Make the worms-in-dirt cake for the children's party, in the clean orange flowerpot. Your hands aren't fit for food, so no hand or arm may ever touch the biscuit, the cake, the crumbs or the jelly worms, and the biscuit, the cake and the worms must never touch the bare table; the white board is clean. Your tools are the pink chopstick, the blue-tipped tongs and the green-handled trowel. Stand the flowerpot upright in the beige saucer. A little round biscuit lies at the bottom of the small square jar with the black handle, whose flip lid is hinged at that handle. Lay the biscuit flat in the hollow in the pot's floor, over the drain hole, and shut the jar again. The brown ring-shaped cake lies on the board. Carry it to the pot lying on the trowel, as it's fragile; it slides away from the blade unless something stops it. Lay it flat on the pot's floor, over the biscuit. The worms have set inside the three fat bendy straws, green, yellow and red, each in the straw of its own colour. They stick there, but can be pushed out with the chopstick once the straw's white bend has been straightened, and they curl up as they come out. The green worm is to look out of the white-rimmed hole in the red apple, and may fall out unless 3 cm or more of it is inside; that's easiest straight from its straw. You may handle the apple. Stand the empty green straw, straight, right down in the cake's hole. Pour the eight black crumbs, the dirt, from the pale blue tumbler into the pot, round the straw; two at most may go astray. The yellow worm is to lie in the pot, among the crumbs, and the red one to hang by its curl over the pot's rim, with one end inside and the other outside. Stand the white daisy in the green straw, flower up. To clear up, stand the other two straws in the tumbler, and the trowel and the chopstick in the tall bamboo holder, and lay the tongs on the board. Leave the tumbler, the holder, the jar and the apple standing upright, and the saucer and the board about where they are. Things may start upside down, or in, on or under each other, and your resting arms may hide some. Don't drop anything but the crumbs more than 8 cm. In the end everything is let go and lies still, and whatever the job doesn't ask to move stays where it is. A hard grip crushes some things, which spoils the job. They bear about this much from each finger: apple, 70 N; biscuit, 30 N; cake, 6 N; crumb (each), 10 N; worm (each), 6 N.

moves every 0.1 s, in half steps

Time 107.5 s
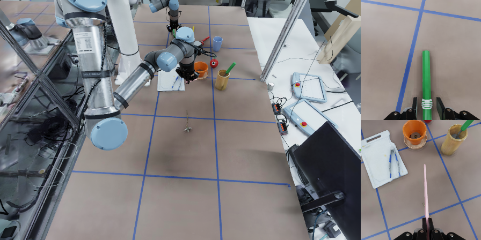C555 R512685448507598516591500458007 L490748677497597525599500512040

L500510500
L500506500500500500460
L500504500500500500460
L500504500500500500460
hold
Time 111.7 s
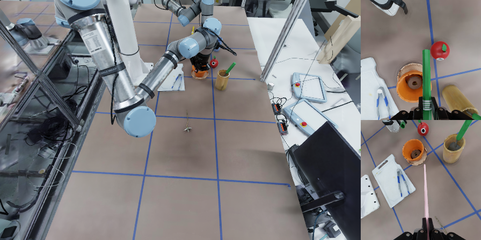C555 R526678465486595527578527444007 L550703544502595468596489476020

R578472605514524534493 L570562344482514498490
R564492592511518525493 L550578392486510497490
R551508581507512517493 L528588431492506499490
R533512558505508510493 L515568463
R521512539502504505493 L506546483
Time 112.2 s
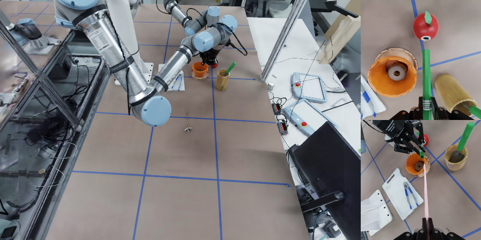C555 R536676478477591533568540439007 L557714528502592462595487472020

R511508525 L503526492
R504504514 L501512496
R501502509 L501506498
R500500506
hold
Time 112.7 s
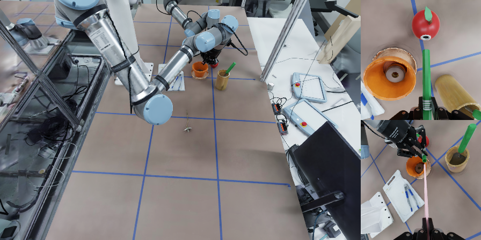C555 R536677480476591534568540438007 L557716527501592462595487472020

hold
hold
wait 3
R504508506
R510516514
R514522522
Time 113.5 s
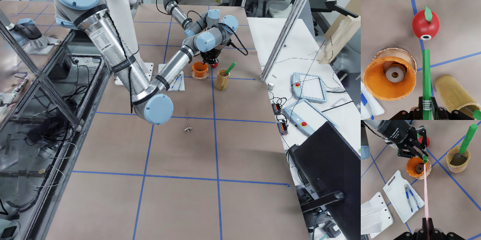C555 R537678481476591534568541439007 L557716527501592462595487472020

R516526529
R515528530
R515528530
R513526530
R513526530
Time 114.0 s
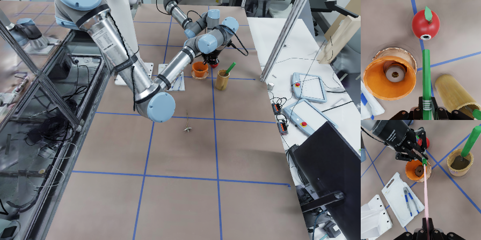C555 R539682486476591534568541439007 L557716527501592462595487472020

R513526530
R513526530
R511520523
R507514515
R505508510
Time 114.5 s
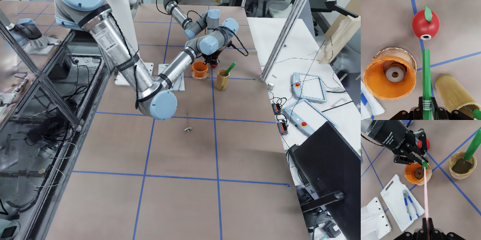C555 R540685489476591534568541439007 L557716527501592462595487472020

R502504505
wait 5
R501502503 L501502503
R502506505 L501504504
R503510510 L503508510
R506514515 L504510512
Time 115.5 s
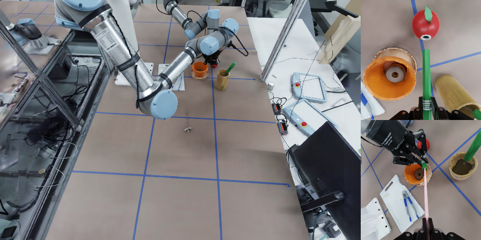C555 R541686490476591534568540438007 L557716528501592462595487472020

R507518517 L506514515
R506520519 L506514515
R507520522 L507514515
R507520522501500498493 L507514515
R507520522 L507516515
